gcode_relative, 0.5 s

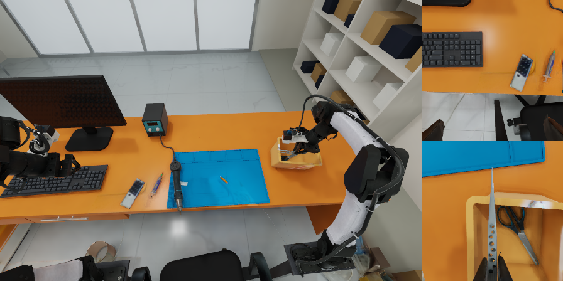R 381 -407 147, 9 30 -95, 98 -17 4, 8. L 268 441 312, 46 -1 -89, -1 -100 0, 92. Camera -78 -3 806, 64 -4 -76, -8 -100 -1

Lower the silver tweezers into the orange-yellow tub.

T1 G91 G1 X20.2 Y-59.0 Z-4.4 A0.1 B-0.7 C1.6 S0.0
